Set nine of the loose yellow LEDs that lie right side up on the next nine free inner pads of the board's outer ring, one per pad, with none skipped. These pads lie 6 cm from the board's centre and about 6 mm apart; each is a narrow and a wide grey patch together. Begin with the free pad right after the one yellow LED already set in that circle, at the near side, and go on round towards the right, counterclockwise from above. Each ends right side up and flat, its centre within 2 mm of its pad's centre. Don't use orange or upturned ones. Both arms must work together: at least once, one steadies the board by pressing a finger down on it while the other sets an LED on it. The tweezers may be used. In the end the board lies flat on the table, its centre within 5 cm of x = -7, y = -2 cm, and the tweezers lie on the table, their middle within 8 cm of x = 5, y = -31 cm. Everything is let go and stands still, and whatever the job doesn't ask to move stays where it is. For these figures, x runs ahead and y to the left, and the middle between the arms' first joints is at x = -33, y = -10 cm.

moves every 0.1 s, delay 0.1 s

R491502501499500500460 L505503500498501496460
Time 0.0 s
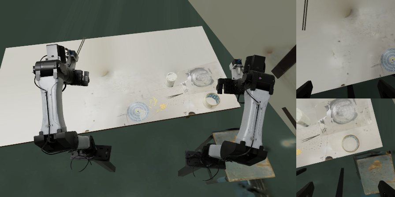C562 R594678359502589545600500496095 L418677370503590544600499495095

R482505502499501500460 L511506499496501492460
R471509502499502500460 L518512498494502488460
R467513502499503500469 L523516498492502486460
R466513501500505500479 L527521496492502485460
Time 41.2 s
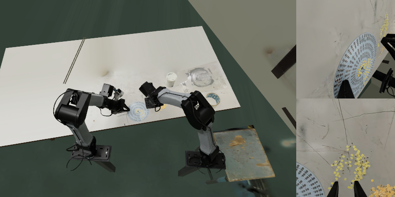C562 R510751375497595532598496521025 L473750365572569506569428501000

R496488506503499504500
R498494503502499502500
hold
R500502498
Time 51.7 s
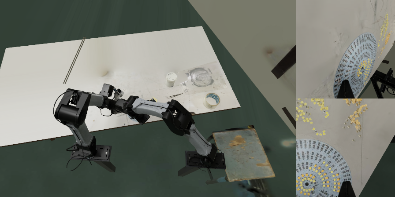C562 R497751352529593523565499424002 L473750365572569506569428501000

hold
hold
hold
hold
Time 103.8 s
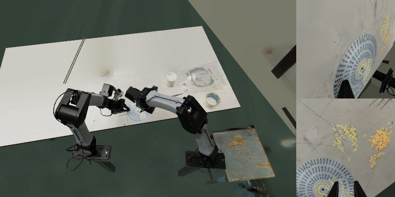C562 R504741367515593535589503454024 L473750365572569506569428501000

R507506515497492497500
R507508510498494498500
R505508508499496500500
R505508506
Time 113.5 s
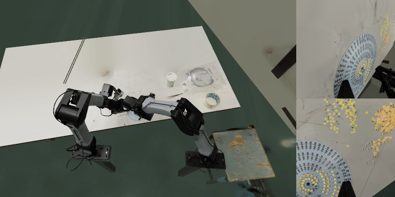C562 R501750358517593532590499456003 L473750365572569507569428501000

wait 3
R499500499
R498502499
R498503499
R498505498
R499505499
R499506499
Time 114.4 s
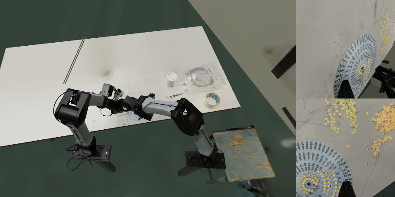C562 R501750357516593533590500456003 L473750365572569507569428501000

R499506499
R500506499
R500506499
R500506498
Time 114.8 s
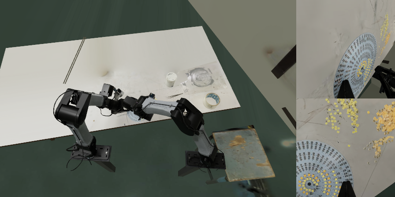C562 R500750358516593533590500456003 L473750365572569507569428501000

R500505499
R500505499
R500505499
R501505498
R501504498
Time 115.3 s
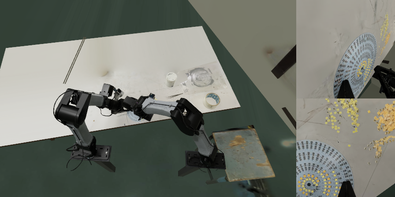C562 R500751357516593533590500456003 L473750365572569507569428501000

R501502499
hold
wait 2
R500499500500500500523
R499498501500500500523
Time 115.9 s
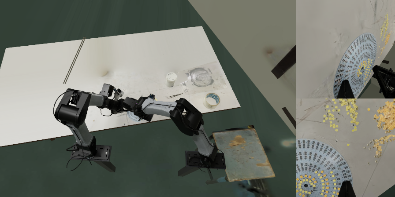C562 R500751357516593533590500456011 L473750365572569507569428501000

R496485503502500503514
R493472504504500506500
R492464505506500509500
R490455506507500511500
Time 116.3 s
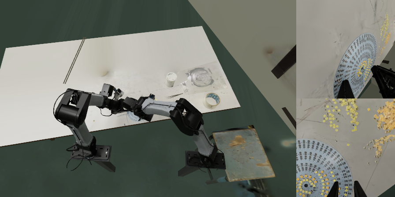C562 R500750357515593533590501456024 L473750365572569507569428501000

R495459510505504508500
R500470512502509504500
R507481517500512500500
R512488520498514497500
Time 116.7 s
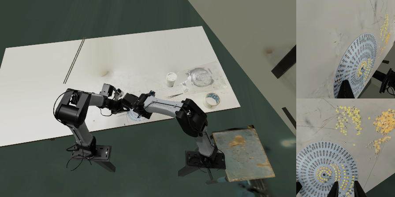C562 R497740360510593536587509452024 L473750365572569507569428501000

R519497521496515495500
R522500520495515494500
R520500516495515494500
R517500513496515495500
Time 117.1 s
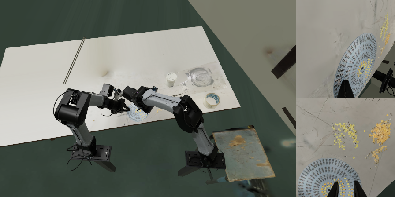C562 R502742367520593531579503439024 L473750365572569507569428501000

R515503508497511496500
R515506504498507497500
R515506502498503498500
R512505502
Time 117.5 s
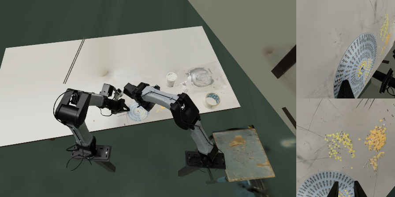C562 R505744369525593527574500433024 L473750365572569507569428501000

R510505502
R506504504
R506505503
R505503504
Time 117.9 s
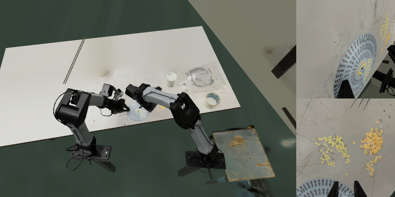C562 R507747369527593526573498432024 L473750365572569507569428501000

R504501504
R502499504
R502498504
R503497503
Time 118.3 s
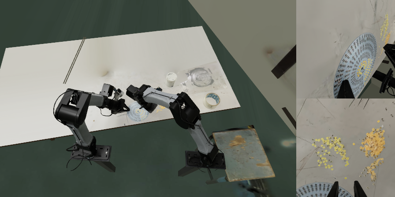C562 R507749369526593526573498432024 L473750365572569507569428501000

R503496503
R503496503
R503495503
R503495503
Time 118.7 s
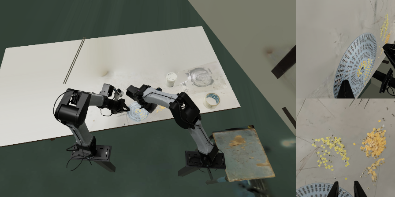C562 R507749369526593526573498432024 L473750365572569507569428501000

R503495502
R501495501
R500495500
R499495500
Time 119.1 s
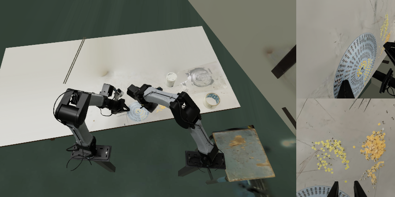C562 R508749370526593526573498432024 L473750365572569507569428501000

R499495500
R499495500
R500496500
R500496500
R500497499
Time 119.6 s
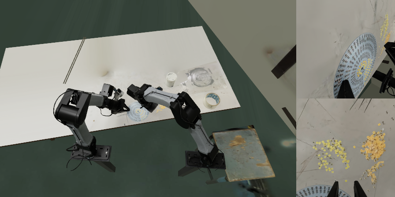C562 R508748370526593526573499432024 L473750365572569507569428501000

hold
hold
hold
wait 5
R499504501501500501485
